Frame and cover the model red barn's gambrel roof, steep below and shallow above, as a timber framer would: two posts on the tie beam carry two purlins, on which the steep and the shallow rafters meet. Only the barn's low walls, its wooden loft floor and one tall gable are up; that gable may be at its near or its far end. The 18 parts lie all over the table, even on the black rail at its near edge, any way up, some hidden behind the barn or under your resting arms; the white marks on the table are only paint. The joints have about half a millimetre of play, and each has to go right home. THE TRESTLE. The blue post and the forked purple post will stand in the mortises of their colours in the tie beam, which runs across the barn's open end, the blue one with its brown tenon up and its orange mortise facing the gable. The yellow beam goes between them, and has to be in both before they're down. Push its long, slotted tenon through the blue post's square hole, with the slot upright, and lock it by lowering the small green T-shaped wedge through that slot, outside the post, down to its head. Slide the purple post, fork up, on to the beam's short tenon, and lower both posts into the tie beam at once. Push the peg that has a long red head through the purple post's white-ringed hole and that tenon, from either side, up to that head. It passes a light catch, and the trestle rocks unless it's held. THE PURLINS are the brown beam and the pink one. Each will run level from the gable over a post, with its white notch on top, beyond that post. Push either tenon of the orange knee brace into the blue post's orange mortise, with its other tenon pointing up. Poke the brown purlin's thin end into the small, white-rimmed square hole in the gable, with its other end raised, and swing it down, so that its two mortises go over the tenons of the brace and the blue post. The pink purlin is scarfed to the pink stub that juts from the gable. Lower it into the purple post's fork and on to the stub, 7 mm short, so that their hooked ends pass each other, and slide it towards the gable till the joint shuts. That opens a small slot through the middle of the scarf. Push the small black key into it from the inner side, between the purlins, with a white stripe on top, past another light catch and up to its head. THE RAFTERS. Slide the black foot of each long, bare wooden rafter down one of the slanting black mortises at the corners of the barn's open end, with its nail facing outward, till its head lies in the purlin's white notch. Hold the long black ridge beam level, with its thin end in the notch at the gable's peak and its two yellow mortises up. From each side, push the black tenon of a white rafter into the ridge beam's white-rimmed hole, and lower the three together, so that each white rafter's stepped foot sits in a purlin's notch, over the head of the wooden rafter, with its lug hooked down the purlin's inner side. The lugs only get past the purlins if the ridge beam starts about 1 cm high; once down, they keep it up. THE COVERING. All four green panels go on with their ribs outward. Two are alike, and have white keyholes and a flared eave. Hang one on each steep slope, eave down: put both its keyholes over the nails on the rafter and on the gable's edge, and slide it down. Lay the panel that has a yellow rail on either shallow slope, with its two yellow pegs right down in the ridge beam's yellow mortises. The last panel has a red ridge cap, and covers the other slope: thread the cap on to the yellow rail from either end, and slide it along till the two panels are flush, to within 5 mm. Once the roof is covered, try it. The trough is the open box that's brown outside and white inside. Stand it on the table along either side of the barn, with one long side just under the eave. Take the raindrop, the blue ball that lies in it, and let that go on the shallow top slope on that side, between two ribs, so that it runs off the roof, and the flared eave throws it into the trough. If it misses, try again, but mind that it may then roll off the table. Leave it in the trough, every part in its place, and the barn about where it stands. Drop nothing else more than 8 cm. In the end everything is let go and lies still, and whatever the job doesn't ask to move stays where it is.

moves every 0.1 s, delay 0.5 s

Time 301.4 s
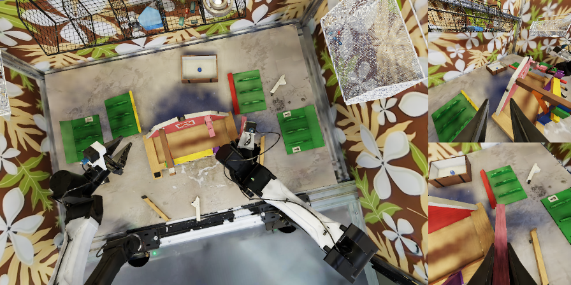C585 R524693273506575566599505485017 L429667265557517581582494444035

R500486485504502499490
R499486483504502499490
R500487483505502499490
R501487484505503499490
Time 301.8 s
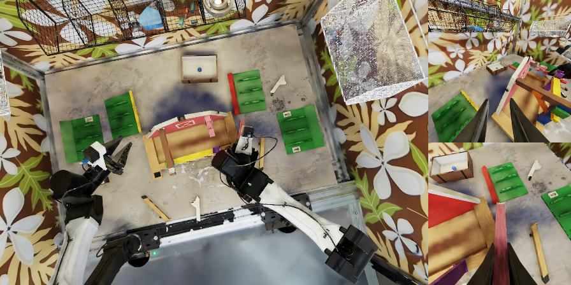C585 R523692269506576565599504486018 L429667265557517581582494444035

R502488485505503499490
R503487486505503499490
R503489487504503499490
R503489487504503498490
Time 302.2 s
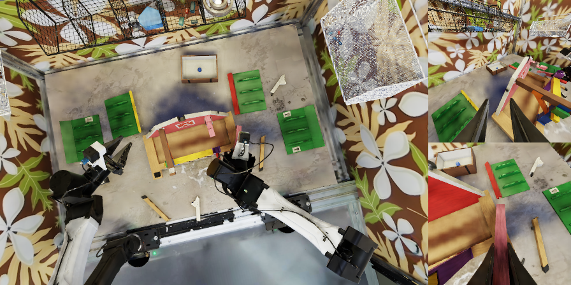C585 R520692264505576565599504488018 L429667265557517581582494444035

R503490487505502498490
R503492486505502497490
R504493486505502497490
R504494486505502496490
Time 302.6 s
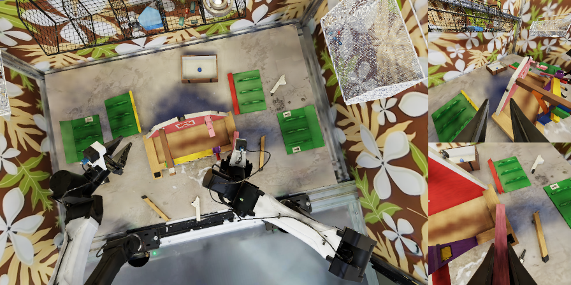C585 R518691259505576565599504489018 L429667265557517581582494444035

R504493487505502497490
R504493486505501497490
R504493485505501497490
R503494482506500496490
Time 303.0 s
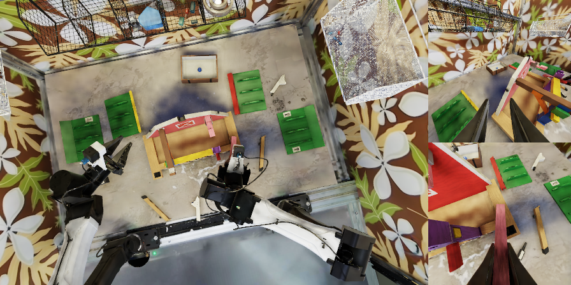C585 R516690254504576565599504490018 L429667265557517581582494444035

R502495481507500496490
R503497480508500496490
R504497482508500496490
R505497484509499497490
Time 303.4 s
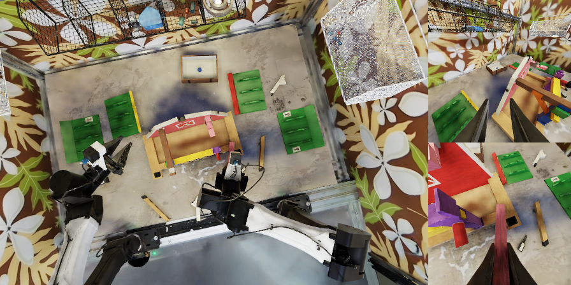C585 R514691248504576565600503491018 L429667265557517581582494444035

R506497486509499497490
R506501484511497498490
R507507483513495497490
R509517485516491497490
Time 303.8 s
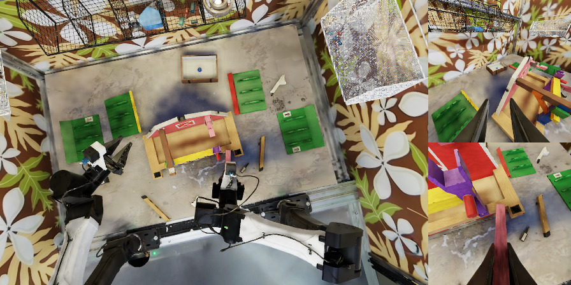C585 R511693240503575566600501495017 L429667265557517581582494444035

R511524488519488498490
R510524497520487501490
R505518502519487505490
R501510507517489507490
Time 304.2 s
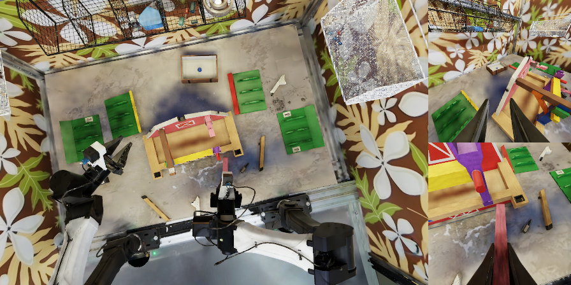C585 R509695233500572569600501499017 L429667265557517581582494444035

R498505508515490507490
R497505507512492505490
R499505506510495503490
R500504505508496501490
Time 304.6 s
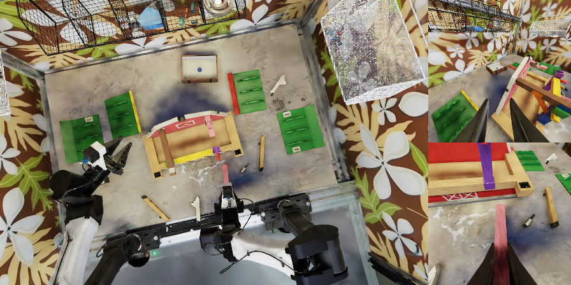C585 R512705227493564577599496512018 L429667265557517581582494444035

R503503504508497500490
R505502504507498500490
R507502505507498499490
R507501505507498499490
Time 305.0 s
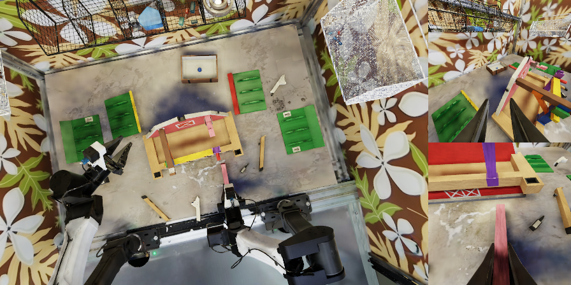C585 R512711228483557580598501519018 L429667265557517581582494444035

R508501505507498498490
R508500504506499497490
R510500503505499497490
R510499503504499497490
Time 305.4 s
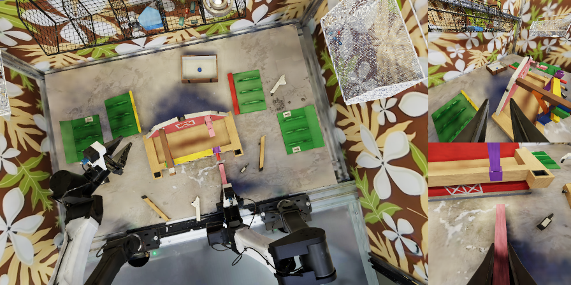C585 R510714228481556581598503521018 L429667265557517581582494444035

R510499502503499497490
R510499502503499497490
R510499502503499497490
R509499502503499497490
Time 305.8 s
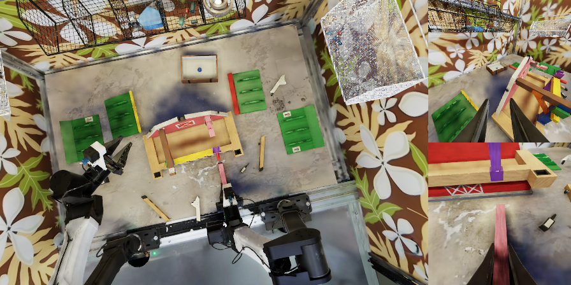C585 R510715228480553582598504521018 L429667265557517581582494444035

R508499502502500497490
R505499502
R504499501
R501499501
